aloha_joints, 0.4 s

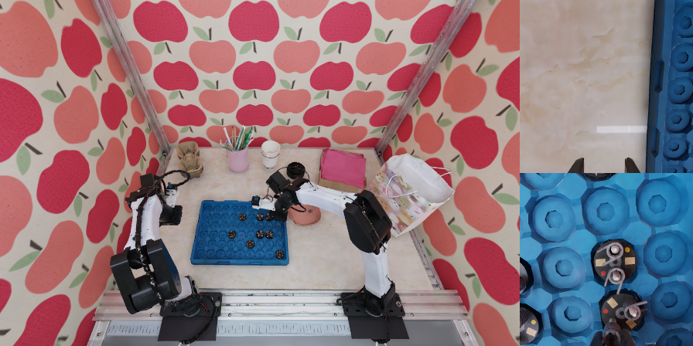R joints 42 119 88 -44 -11 -36, 315 24 40, 6 31 -95, 98 -17 0, 10. L joints 23 80 59 -58 6 22, 258 395 113, 24 0 -97, -2 -100 0, 26. Camera -128 80 875, 63 0 -78, 0 -100 0
[0.394, 1.388, 1.038, -1.009, 0.105, 0.392, 0.28, 0.738, 2.079, 1.541, -0.766, -0.196, -0.634, 0.11]

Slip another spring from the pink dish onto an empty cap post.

[0.394, 1.388, 1.038, -1.009, 0.105, 0.392, 0.28, 0.736, 2.086, 1.519, -0.736, -0.201, -0.635, 0.27]
